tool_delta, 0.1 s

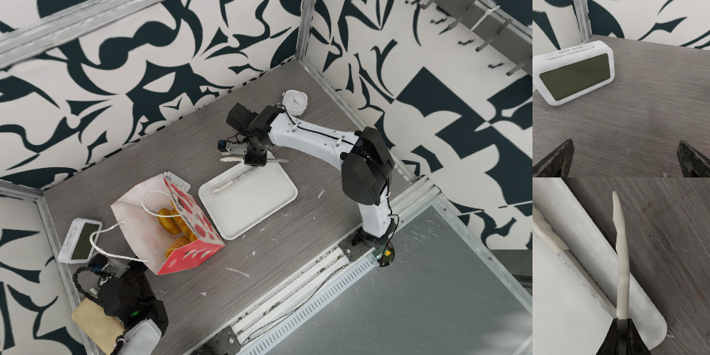R -51 684 292, -23 97 1, 3 -1 100, 8. L -427 682 -7, -66 40 64, 69 -3 72, 92. Camera 750, 0 95 32, 100 0 0

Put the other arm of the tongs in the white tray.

R513461502510503470494 L500500500
